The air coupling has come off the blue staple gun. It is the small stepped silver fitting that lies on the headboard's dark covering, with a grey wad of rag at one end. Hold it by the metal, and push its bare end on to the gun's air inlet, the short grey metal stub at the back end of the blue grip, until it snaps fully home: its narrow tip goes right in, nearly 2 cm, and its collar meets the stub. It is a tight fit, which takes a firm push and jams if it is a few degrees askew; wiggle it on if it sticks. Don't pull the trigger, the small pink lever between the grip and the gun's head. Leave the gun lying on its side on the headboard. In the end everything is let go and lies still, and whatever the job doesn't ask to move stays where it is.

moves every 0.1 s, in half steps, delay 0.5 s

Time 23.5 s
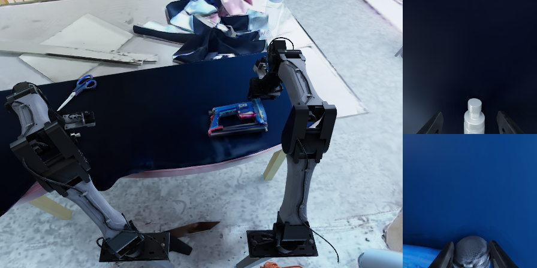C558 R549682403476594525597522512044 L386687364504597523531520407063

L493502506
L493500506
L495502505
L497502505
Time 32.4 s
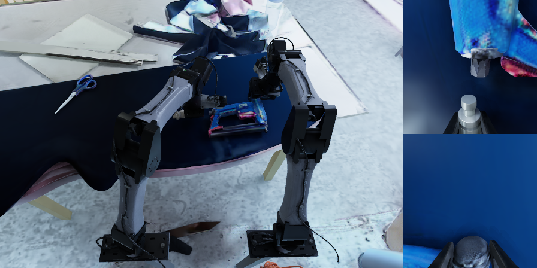C558 R549682403476594525597522512044 L493683387503595531508531405023

L499502496
L499502496
L499502496
L499502496
L502506491
L506508489496498501490
L511510485
L515508484
L514508487
L510508492
L507504496
L508504498
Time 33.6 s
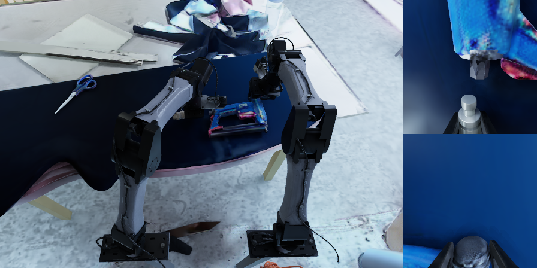C558 R549682403476594525597522512044 L494684387503595531509531405023

L510504500
L513504501
L515504503
L515502505
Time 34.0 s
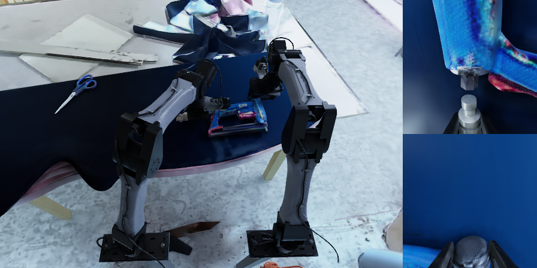C558 R549682403476594525597522512044 L496685385503595530509530405023

L515498505
L515494505
L513492505
L513494503
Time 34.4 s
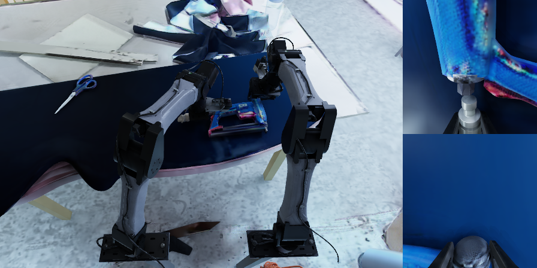C558 R549682403476594525597522512044 L498685385503595530509529405023

L510496500
L505498497
L503498497
L503498497
